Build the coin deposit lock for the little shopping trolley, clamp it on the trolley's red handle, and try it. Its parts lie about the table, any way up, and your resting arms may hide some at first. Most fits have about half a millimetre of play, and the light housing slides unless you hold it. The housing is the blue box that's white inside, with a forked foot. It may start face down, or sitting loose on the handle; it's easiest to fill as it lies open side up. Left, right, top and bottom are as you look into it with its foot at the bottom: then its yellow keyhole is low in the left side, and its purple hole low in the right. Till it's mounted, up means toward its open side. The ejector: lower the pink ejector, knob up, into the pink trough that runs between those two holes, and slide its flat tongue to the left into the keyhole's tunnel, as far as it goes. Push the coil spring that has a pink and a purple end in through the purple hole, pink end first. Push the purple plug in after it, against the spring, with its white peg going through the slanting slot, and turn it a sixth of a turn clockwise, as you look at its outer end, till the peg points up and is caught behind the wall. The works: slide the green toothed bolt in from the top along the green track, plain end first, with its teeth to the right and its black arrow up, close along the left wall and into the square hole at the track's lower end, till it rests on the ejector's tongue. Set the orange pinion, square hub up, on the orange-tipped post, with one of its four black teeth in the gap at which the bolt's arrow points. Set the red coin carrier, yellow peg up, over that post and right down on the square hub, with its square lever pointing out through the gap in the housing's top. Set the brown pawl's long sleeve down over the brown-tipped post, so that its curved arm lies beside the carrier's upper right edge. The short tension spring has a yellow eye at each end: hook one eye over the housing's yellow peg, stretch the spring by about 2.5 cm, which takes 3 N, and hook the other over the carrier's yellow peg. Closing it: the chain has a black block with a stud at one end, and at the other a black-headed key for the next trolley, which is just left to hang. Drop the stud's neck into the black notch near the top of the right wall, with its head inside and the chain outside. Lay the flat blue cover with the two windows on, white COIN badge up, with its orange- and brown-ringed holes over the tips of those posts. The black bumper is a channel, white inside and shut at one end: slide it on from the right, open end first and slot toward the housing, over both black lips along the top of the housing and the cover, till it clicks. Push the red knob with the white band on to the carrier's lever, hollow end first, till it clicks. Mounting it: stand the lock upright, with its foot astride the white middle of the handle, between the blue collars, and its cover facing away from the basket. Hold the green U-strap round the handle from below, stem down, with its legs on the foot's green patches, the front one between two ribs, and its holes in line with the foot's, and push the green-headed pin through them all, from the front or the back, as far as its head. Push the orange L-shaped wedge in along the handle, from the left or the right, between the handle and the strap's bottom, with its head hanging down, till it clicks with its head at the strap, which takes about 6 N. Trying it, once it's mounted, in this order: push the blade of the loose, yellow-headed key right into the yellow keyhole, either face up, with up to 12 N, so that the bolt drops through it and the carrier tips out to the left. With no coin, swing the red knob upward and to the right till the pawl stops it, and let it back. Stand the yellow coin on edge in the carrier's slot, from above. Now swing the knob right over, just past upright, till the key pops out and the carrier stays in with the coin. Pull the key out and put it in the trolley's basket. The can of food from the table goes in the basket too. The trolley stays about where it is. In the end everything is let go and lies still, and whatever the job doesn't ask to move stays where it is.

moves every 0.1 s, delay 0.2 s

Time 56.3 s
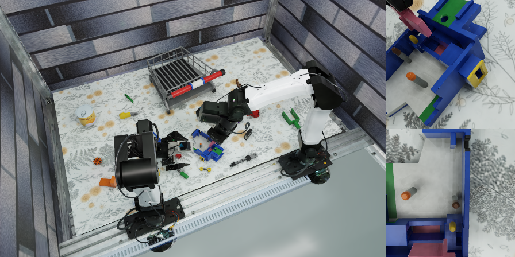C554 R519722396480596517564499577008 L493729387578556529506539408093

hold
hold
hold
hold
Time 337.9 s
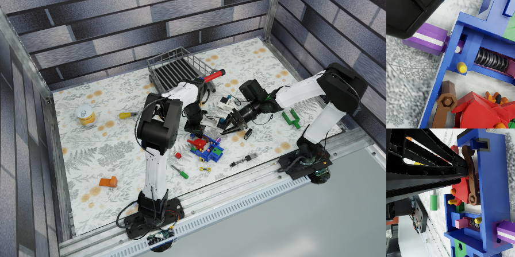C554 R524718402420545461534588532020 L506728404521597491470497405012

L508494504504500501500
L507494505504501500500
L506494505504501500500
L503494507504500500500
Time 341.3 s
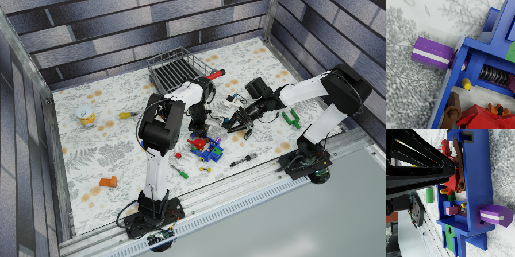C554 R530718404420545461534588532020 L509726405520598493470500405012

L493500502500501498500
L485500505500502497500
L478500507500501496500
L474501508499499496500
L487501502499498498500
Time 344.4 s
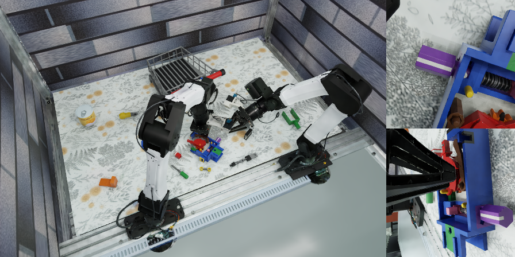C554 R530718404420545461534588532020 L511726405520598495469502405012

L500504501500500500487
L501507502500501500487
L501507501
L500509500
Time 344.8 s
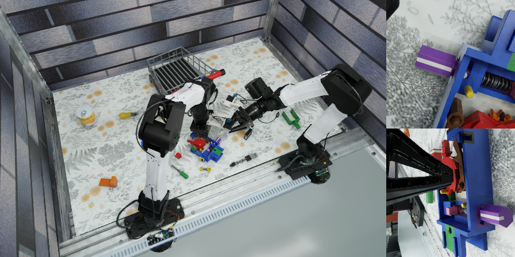C554 R530718404420545461534588532020 L511726405520598495469502405000

L499510499
L499509499
L500506500
L501504501
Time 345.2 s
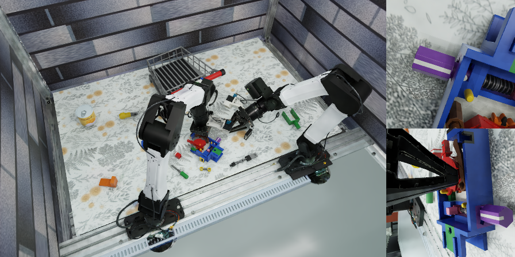C554 R530718404420545461534588532020 L511728404520598495469501405000

L501504501
L501504500
L500503500
L500502500
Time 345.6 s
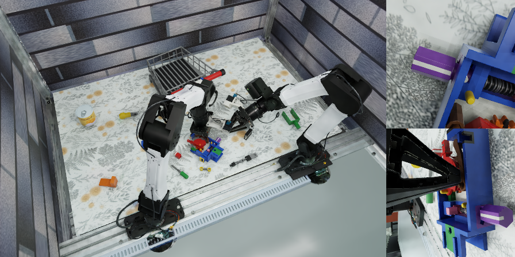C554 R530718404420545461534588532020 L511728405520598496469502405000

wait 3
L497484492499499500500
L495468485499497500500
L491466472499495499500
L488465460499492498500
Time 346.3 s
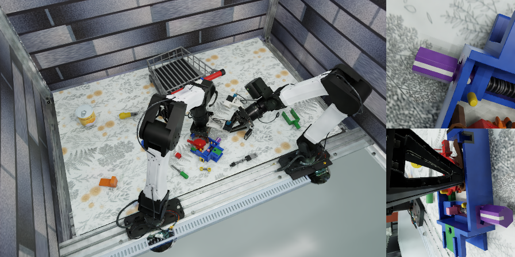C554 R530718404420545461534588532020 L510728404520598495469501405000

L486472454500490497500
L491481464499492497500
L493486466499491497500
L494489467500491496500
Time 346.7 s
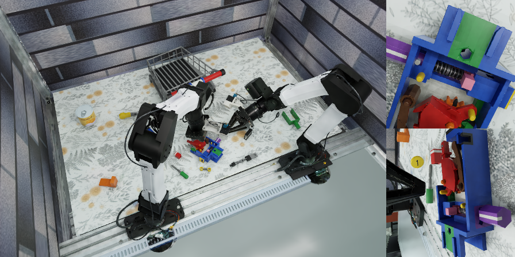C554 R530718404420545461534588532020 L505721392520598495475501403000

L494489464500491495500
L497487470502492494500
L501488483502494494500
L504496487501495495500
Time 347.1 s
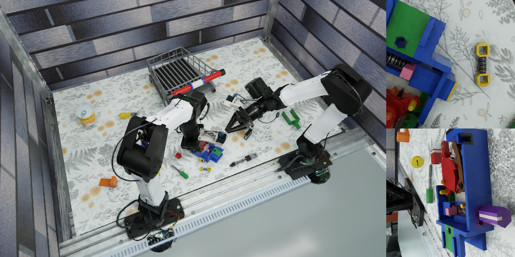C554 R530718404420545461534588532020 L501720381521598496482499402000

L505501490501496496500
L506504490501496496500
L507501493502496495500
L507498497503497495500
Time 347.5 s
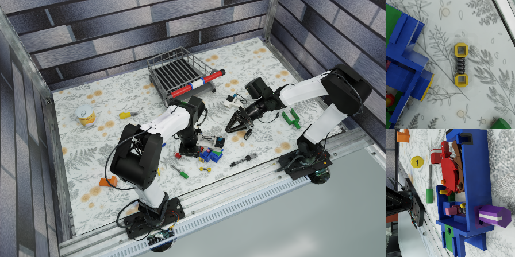C554 R530718404420545461534588532020 L500722377521598494485497401000

L508498498504497495500
L508498497503497495500
L507498497503497495500
L507497499503498495500
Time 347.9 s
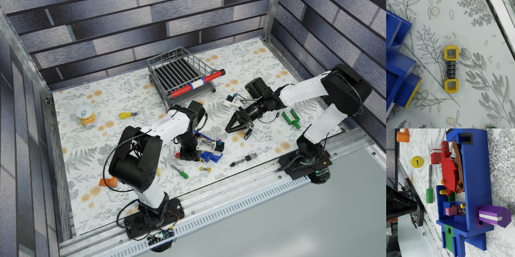C554 R530718404420545461534588532020 L501725375522597495487498401000

L507494500503498495500
L507493501503499495500
L507492502503499495500
L507492501503499495500
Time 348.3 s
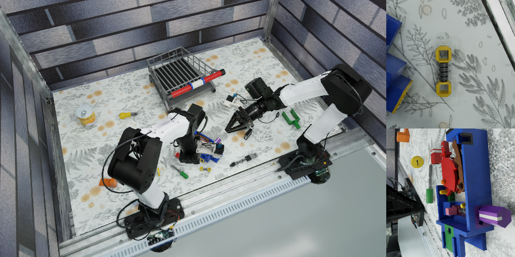C554 R530718404420545461534588532020 L500726374522597495488497401000

L507492501503499496500
L506492501503499496500
L505493501502499496500
L503496500
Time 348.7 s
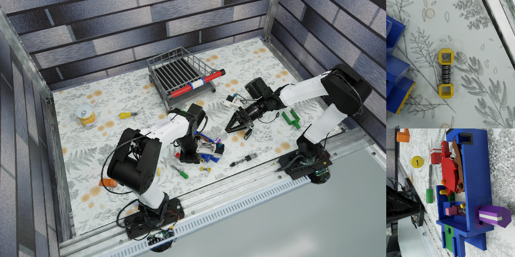C554 R530718404420545461534588532020 L501725374524597496488499401000

L502499500
hold
hold
hold
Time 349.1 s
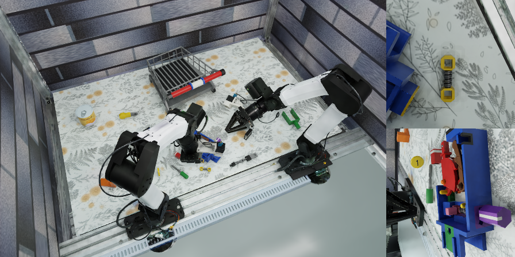C554 R530718404420545461534588532020 L502724374526596497489500401000

hold
L499500500500500501531
L499500500500500501531
L499500500500500501521
hold
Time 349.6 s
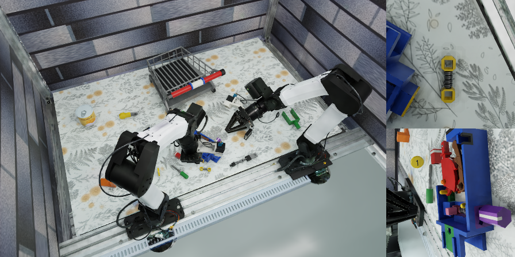C554 R530718404420545461534588532020 L502724374526596497489500401029

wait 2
L504509504502500500500
L508516506
L508518506503500499500
L507520506
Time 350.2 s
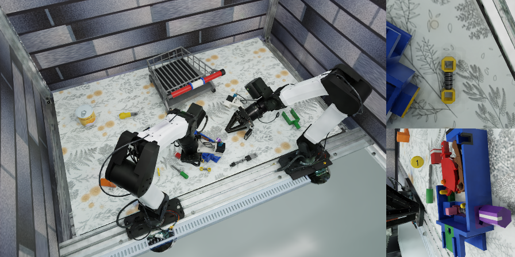C554 R530718404420545461534588532020 L503725374527596498488501401030

L505518505
L505517505501500501500
L504514504
L503513503
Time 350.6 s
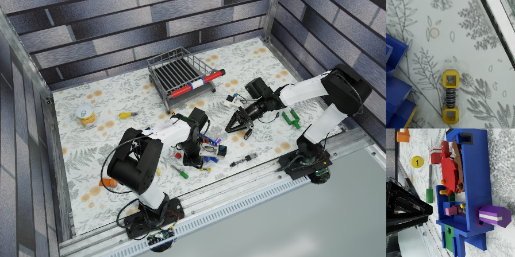C554 R530718404420545461534588532020 L505730374527596498488502401030

L501512501
L500513499499500502500
L499513499
L499512499
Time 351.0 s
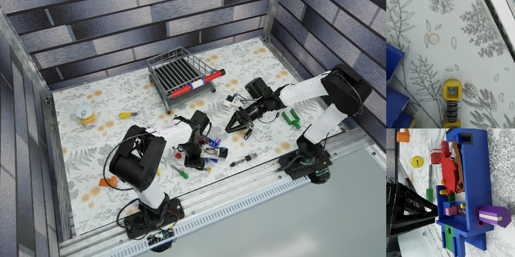C554 R530718404420545461534588532020 L506733374527596498488502401030

L499509499
L499506500
L499505501
L499505501
